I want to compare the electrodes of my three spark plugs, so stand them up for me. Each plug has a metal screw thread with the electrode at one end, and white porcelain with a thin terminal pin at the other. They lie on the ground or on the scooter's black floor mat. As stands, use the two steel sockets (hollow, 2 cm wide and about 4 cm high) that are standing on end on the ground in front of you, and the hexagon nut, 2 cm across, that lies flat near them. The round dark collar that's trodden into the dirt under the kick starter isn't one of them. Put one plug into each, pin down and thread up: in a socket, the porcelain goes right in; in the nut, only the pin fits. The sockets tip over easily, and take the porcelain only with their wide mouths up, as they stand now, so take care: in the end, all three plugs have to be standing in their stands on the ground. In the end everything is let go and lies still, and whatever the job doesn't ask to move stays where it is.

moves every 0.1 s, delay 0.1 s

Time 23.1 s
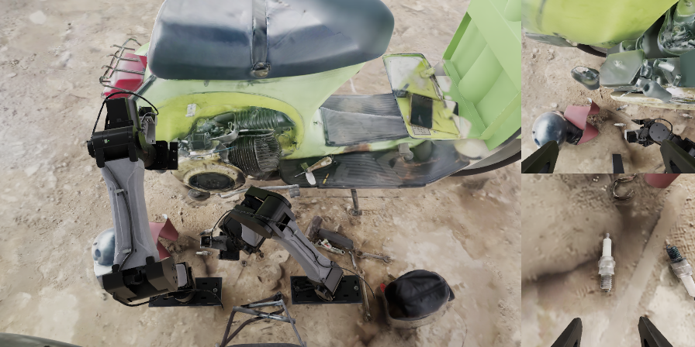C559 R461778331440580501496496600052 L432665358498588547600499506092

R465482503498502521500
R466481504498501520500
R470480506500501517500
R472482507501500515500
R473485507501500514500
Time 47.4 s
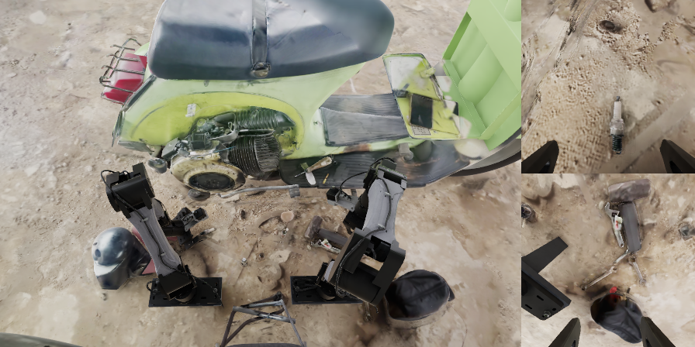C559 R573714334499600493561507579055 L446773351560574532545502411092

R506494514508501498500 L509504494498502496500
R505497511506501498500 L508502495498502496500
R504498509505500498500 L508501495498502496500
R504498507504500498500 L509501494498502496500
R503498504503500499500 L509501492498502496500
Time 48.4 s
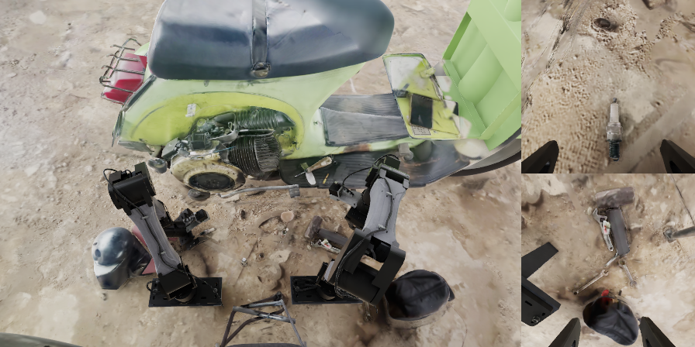C559 R574713338499600499562501579055 L448775351561573530543501410092

L502499497
L501500497
L501500498
hold
hold
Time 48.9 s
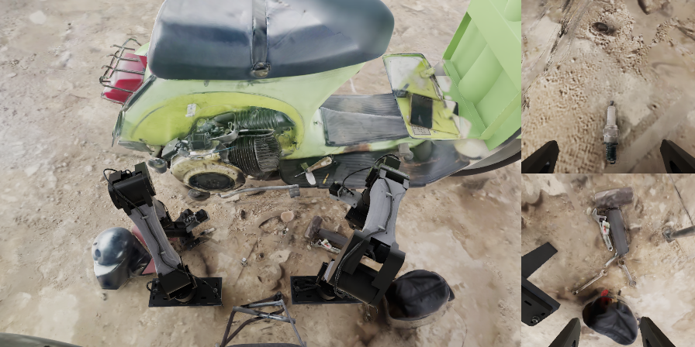C559 R574712338500600500562500579055 L448774350563572530543500410092

hold
L501506499500500500460
L502511499500501500460
L503515500500501500478
L500514505503502501500
L498512511505502503500
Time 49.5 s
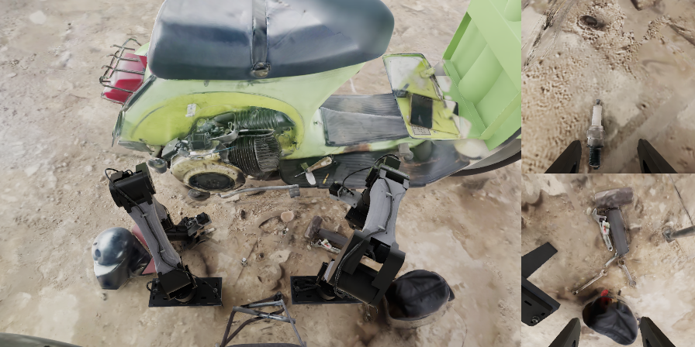C559 R574712338500600500562500579055 L450778347565572526542494410051

L496508514506502503500
L496507513506501503500
L496508512506501503500
L496509511505501503500
L496507510505501503500
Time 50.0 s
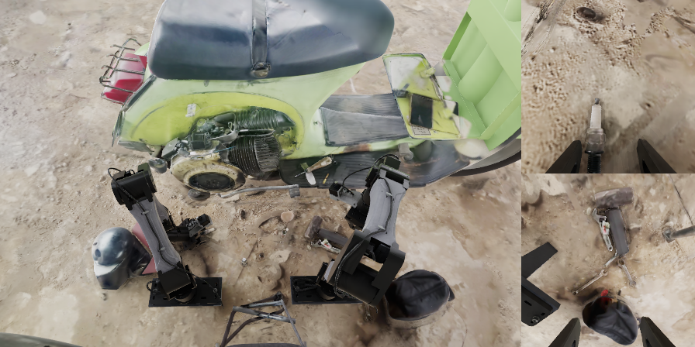C559 R574712338500600500562500579055 L450781347565572526542495409051

L496505511505501503500
L496504511505501503482
L496504511505501503482
L496503510505501503460
L496502509505500502466
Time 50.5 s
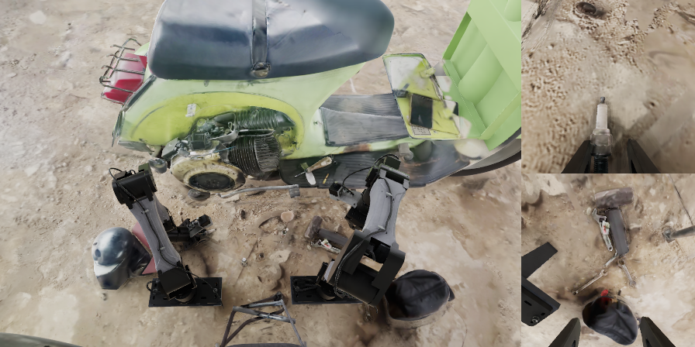C559 R574712338500600500562500579055 L450783348565572526542496409026

L496502509504500502482
L497502508504501502482
L496501508504501502482
L496501507503500502490
L497501506503500502490
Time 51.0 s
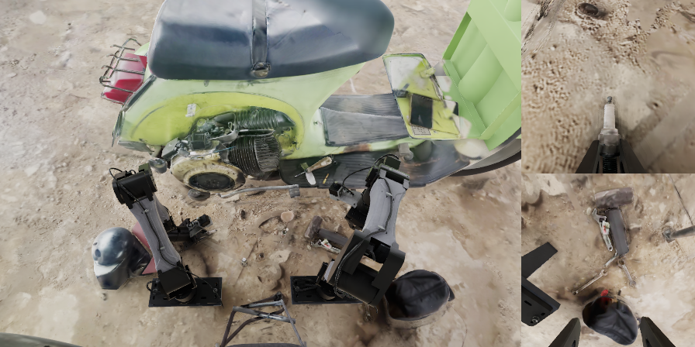C559 R574712338500600500562500579055 L450783349565571527541497409018

L498501503
L499501501
L499501499
L500501498
L500501498
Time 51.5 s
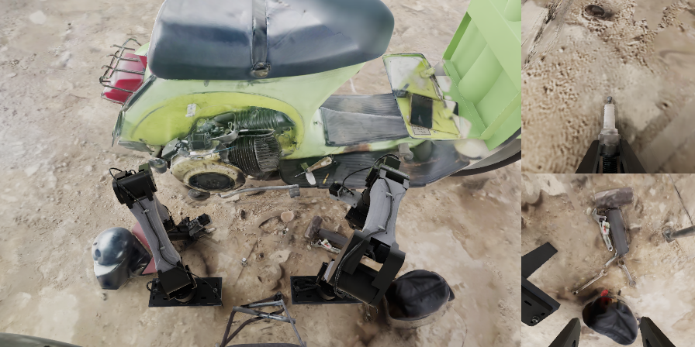C559 R574712337500600500562500579055 L449783350564571529541501409018

L500501498
L500501498
L500501498
L500501498
L500501498
L500501498
L500501498
L500501498
L500501498
L500501498
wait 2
L501491497499500502490
L503480495499501503490
L508473489500501510490
L512466486501501515490
L516467485502500520490
L515472490503500523490
L514477496503499524490
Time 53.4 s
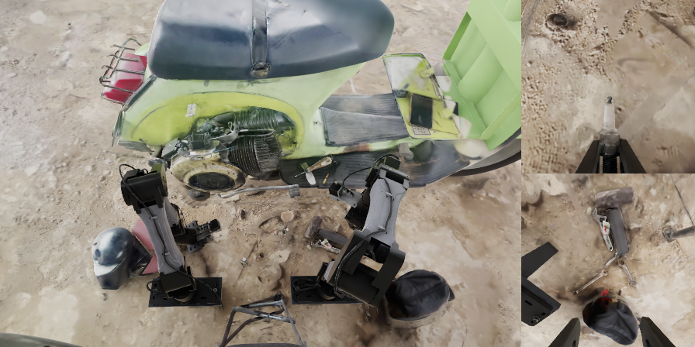C559 R574712337500600500562500579055 L457775340552583521534502406018

L513480501502498524490
L514482504501497524490
L516483503499496524490
L516485497496495524490
L516486497495494525490
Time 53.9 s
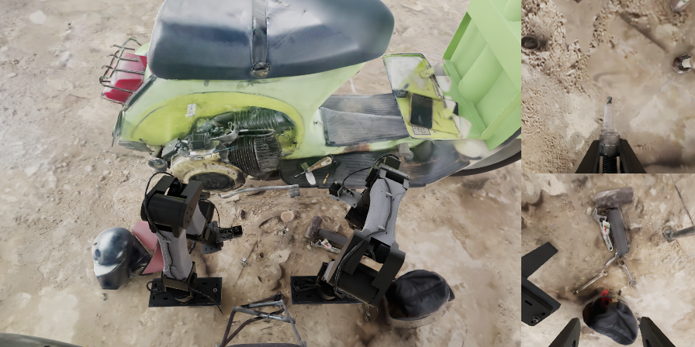C559 R574712337500600500562500579055 L468768336523596515519511402018

L516484500497493525490
L516481499498493526490
L515480497499494527490
L515480495499494527490
L513483492498494529490
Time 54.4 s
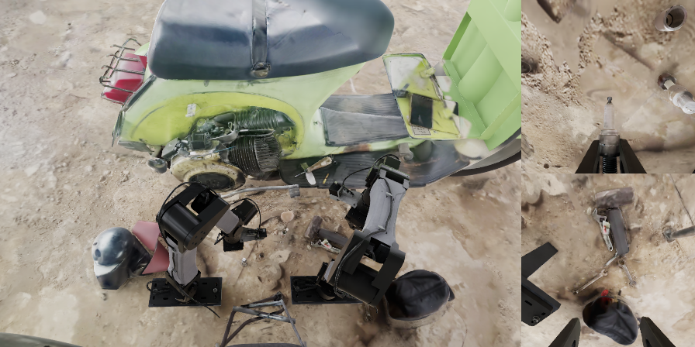C559 R574712337500600500562500579055 L480763336497599512511513401018

L509486487496494530490
L508486485495496531490
L508484485495497531490
L507483485495497530490
L506482485494498529490
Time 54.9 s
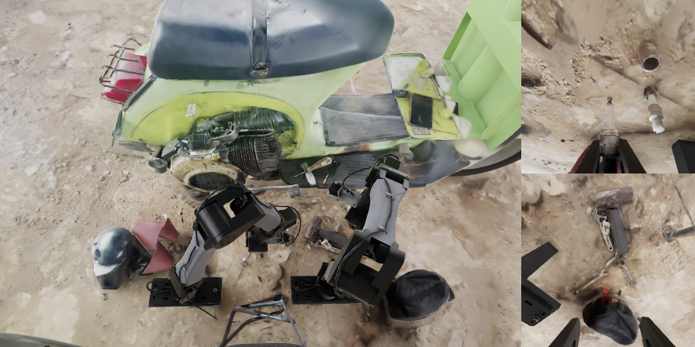C559 R574712337500600500562500579055 L494761334468594509505511401018

L500483485494498527490
L497484487494498525490
L493485488495498523490
L493486489495498521490
L493487490496499519490
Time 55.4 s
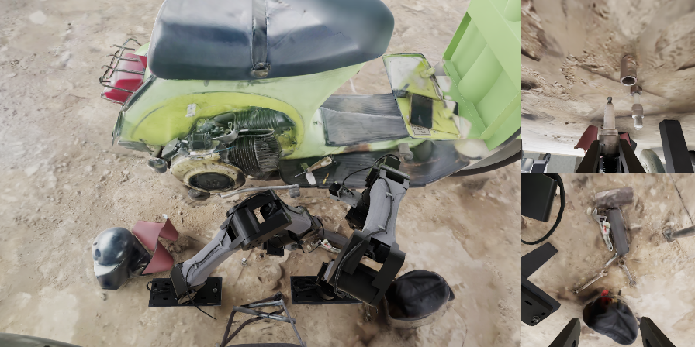C559 R574712337500600500562500579055 L502761330447585504502506400018

L493487492496499517490
L492489493496499516490
L492490494496499515490
L492491494496499515490
L492491493496500515490
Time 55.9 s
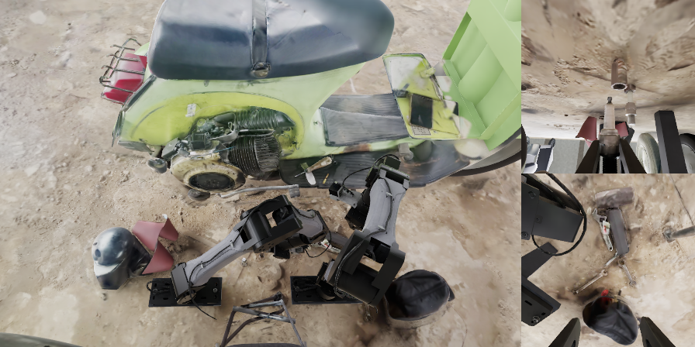C559 R574712337500600500562500579055 L505762329438578501501503400018

L492492493497499513490
L491492494497499511490
L490492495497499510490
L490494496498499509490
L489495497498498508490
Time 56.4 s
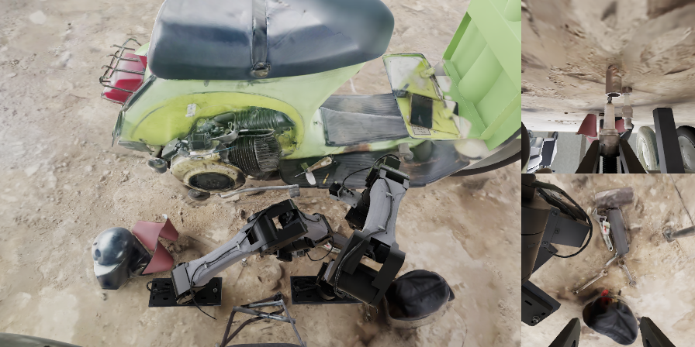C559 R574712337500600500562500579055 L506764328433575501500501400018

L489493497498498508490
L490491498498498507490
L491490498498499507490
L491489498498499507490
L491489498498499507490
L491489498498499507490
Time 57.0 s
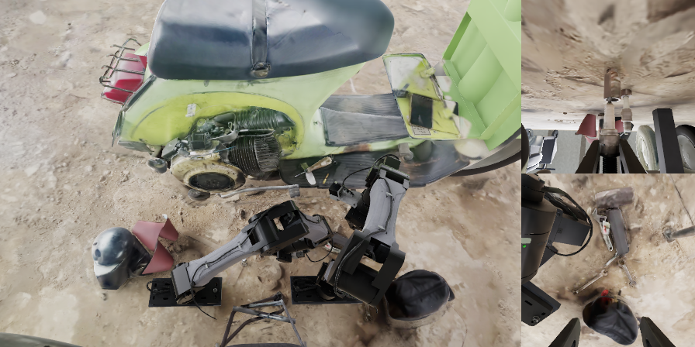C559 R574712337500600500562500579055 L506766327432574500500501400018

L491490498498499506490
L491491498498499505490
L493493498499499504490
L495495499499499503490
L497497500
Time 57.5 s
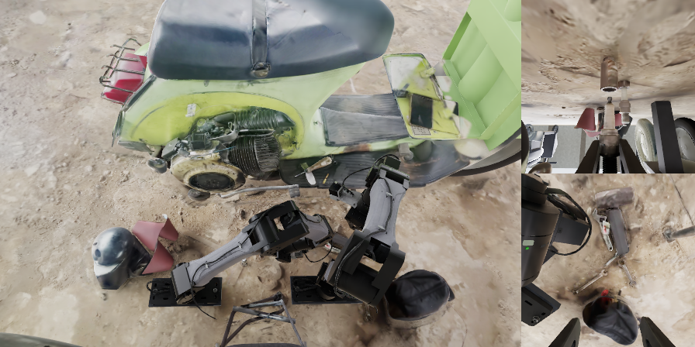C559 R574712337500600500562500579055 L504763327429570499501499400018

hold
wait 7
L502504501501500499490
L503506502501500498490
L502507502
L502508502
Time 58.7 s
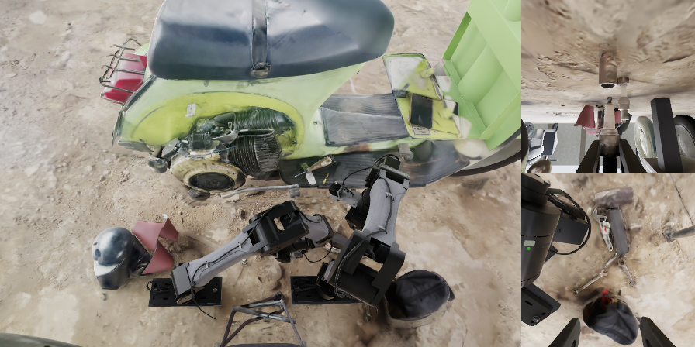C559 R574712337500600500562500579055 L504763326428569499501499400018

L501508502
L501508502501499498490
L501507502
L502507502
L502507502
L502506502
L502506502
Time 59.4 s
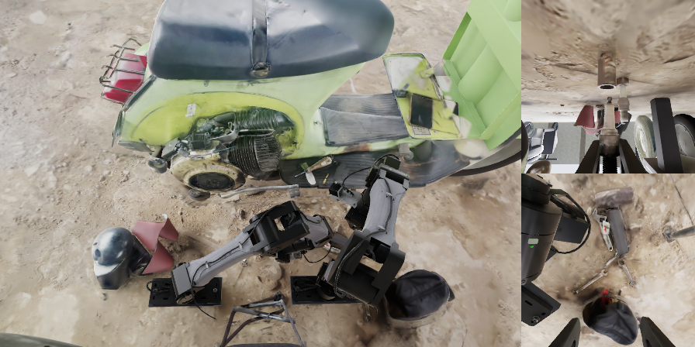C559 R574712337500600500562500579055 L503763326428569498501499400018

L502505502
L500504501
L499503501
L498502500
L497501500
